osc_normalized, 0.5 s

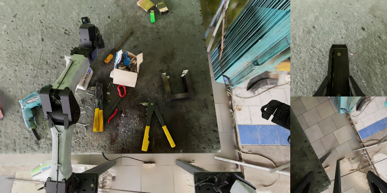R 254 -458 209, 37 -19 -91, -46 -89 0, 92. L 702 267 46, 79 15 -59, 19 -98 1, 33. Camera 157 3 751, 29 0 -96, -1 -100 0

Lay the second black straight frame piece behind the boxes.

[0.000, 0.000, 0.000, 0.000, 0.000, 0.000, -0.93, 0.008, -0.001, 0.031, -0.002, -0.013, -0.010, 1.00]
